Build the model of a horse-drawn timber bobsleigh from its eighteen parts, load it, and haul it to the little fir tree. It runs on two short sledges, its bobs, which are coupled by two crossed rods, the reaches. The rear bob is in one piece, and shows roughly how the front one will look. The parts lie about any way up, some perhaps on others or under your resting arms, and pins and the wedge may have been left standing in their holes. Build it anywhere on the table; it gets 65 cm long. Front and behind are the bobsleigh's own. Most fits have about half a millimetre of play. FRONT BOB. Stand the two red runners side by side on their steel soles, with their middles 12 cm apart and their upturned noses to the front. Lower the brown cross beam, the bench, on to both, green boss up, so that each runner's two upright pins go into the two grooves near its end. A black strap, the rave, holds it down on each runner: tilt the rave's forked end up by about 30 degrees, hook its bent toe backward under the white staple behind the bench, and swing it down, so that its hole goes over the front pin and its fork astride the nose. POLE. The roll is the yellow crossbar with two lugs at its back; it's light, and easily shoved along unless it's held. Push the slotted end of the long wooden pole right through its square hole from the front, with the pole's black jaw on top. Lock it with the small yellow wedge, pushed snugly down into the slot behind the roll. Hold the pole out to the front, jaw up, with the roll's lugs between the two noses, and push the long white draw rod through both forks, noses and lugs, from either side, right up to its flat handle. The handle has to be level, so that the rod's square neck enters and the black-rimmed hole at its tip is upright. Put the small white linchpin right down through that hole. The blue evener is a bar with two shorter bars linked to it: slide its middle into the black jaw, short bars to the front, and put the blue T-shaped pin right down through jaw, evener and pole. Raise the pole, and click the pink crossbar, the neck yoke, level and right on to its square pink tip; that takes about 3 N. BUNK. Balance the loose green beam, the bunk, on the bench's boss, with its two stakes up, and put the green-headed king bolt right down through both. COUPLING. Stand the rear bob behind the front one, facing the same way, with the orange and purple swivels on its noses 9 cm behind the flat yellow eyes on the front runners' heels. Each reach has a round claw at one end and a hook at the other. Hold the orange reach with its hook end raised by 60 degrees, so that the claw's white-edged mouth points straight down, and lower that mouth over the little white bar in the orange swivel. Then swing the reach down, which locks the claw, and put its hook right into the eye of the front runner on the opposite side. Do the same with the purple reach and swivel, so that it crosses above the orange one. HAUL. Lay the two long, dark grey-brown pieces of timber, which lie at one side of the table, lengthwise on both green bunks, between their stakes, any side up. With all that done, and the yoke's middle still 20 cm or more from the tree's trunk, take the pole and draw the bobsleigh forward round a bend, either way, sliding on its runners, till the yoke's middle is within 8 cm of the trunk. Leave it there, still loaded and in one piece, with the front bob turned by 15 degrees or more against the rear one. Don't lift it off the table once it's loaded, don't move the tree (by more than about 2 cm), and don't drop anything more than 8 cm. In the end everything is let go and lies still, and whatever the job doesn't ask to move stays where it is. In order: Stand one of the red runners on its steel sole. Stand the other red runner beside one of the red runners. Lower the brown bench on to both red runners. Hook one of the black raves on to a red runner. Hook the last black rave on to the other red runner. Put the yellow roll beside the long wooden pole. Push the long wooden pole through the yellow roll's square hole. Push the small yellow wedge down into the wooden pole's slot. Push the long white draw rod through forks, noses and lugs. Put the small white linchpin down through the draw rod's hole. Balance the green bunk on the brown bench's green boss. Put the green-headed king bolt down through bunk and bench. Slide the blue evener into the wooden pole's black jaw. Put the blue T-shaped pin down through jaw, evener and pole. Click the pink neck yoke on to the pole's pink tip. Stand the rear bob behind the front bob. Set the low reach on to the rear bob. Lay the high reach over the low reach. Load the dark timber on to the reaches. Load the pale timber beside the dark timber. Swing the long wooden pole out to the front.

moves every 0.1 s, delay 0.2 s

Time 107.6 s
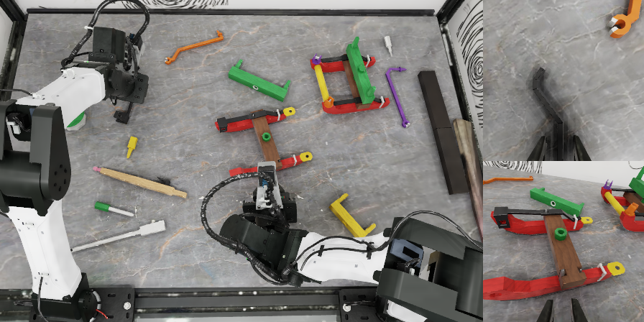C569 R517696318504540592599486502015 L438711381507588547597505477021

L503503499
L502503498
L502501498499501500495
L502500499499501500495
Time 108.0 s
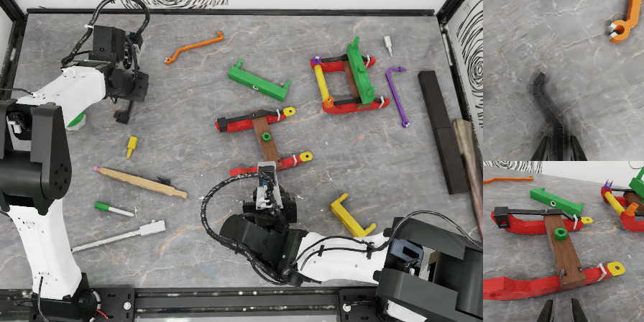C569 R517696318504540592599486502015 L438712382508588547597504476019

hold
hold
L500502497
L499502497
